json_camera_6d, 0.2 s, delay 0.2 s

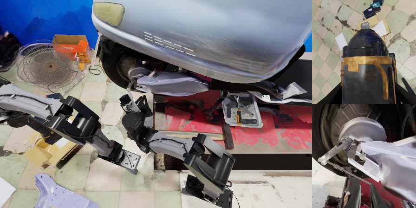R -62 -27 692, 12 -82 57, 84 -22 -49, 17. L -573 42 614, -50 29 81, 75 -32 58, 65. Camera 812, 0 -51 -86
{"right": {"position": [-0.062, -0.027, 0.692], "rotation": [-0.527, -0.533, -0.662, 0.842, -0.221, -0.492], "gripper": 0.017}, "left": {"position": [-0.573, 0.042, 0.614], "rotation": [-0.428, -0.902, 0.055, 0.750, -0.320, 0.579], "gripper": 0.065}}

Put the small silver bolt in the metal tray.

{"right": {"position": [-0.080, -0.053, 0.685], "rotation": [-0.514, -0.487, -0.707, 0.853, -0.204, -0.480], "gripper": 0.016}, "left": {"position": [-0.579, 0.038, 0.611], "rotation": [-0.413, -0.910, 0.035, 0.739, -0.313, 0.597], "gripper": 0.024}}
